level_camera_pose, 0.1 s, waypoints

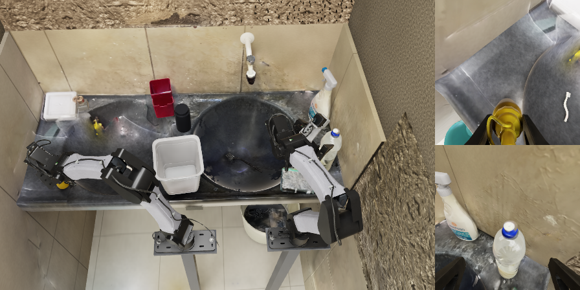R 332 1051 705, 80 34 50, 54 -3 -84, 92. L -563 1167 644, -47 76 45, 66 -4 75, 33. Camera 1290, 0 84 54, 100 0 0
R583763426580534550554497416092 L359792411453576545566496575033

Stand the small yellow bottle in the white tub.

R583763426580534549554497416092 L359790411453576545566497575027
